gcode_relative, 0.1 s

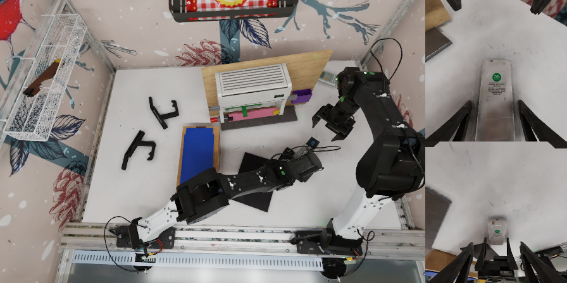R 357 -315 94, -12 13 -98, -68 -73 -2, 72. L 280 -245 22, 53 -47 -70, -65 -76 2, 73. Camera 0 5 853, 39 8 -92, 3 -100 -8

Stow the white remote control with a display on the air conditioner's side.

T1 G91 G1 X0.1 Y0.0 Z0.3 A0.0 B0.0 C0.0 S71.8
T2 G91 G1 X0.3 Y0.5 Z-0.1 A0.0 B0.0 C0.0 S73.8
